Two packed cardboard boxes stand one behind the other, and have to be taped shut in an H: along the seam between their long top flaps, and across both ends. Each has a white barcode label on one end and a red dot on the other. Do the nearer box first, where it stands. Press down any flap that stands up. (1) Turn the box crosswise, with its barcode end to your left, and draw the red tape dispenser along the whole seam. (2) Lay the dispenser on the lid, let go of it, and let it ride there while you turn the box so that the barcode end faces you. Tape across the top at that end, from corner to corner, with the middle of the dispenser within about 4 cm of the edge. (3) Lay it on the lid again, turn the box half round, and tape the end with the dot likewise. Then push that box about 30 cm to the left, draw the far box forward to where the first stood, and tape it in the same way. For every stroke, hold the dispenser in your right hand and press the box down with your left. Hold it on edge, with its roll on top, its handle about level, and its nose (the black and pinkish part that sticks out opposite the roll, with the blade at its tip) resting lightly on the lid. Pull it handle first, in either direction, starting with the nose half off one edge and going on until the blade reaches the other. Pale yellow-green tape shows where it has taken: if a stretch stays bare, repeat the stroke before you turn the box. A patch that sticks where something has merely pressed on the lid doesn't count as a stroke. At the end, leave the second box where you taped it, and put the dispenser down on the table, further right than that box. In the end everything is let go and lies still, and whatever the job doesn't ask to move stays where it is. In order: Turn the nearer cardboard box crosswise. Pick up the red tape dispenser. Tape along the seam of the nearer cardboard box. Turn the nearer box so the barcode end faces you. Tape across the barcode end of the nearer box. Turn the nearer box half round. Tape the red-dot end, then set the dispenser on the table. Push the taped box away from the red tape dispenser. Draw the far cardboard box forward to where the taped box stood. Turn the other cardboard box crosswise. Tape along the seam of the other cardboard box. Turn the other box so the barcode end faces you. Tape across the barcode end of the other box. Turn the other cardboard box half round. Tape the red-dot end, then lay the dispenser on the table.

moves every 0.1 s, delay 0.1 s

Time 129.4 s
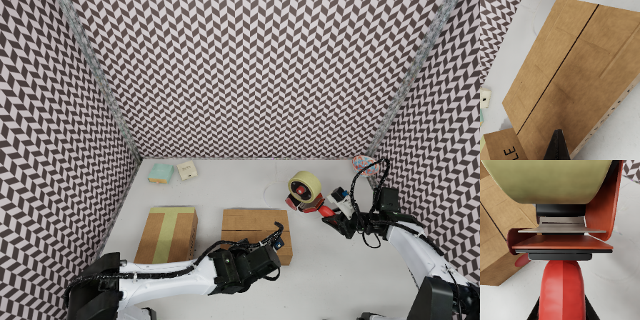C546 R566675355435560546563508578027 L505684333517566573551557436000

R427442496506472497490
R428449494504474496490
R428452493503475495490
R427455493504477495490
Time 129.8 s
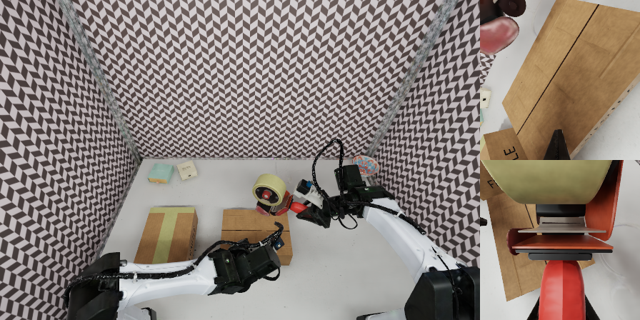C546 R542667353432570521537507593027 L505684333517566573551557436000

R426457494504478496490
R429461495505481499490
R432464496505483501490
R447464499506488506490
